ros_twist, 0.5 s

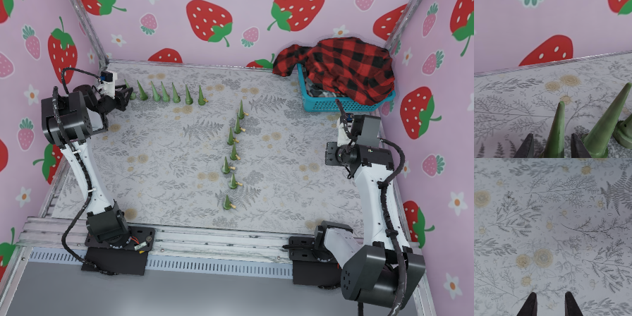R 259 -327 156, 56 0 -83, -1 -100 0, 22. L 555 413 53, 90 -39 -19, -39 -92 6, 30. Camera -186 -38 876, 49 1 -87, 6 -100 2

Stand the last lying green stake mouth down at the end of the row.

right_twist: {linear: {x: 0.000, y: 0.000, z: 0.000}, angular: {x: 0.00, y: 0.00, z: 0.00}}
right_gripper: {position: 0.023}
left_twist: {linear: {x: -0.062, y: 0.018, z: 0.042}, angular: {x: -0.01, y: 0.02, z: 0.00}}
left_gripper: {position: 0.030}
